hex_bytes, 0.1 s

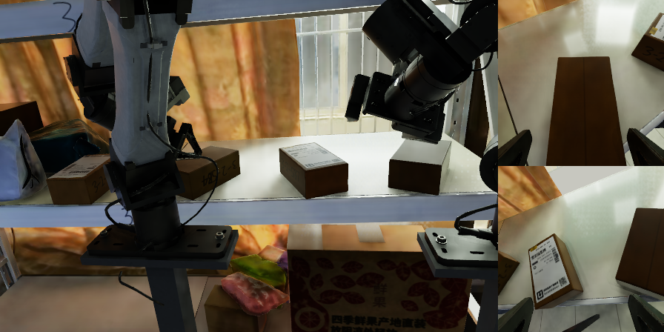R 200 161 575, -10 57 81, 93 35 -13, 92. L -153 206 669, 47 64 61, 79 1 -62, 92. Camera 296, -3 35 94, 100 8 0

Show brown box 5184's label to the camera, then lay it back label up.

8008008008008008000008008017F9800800800000
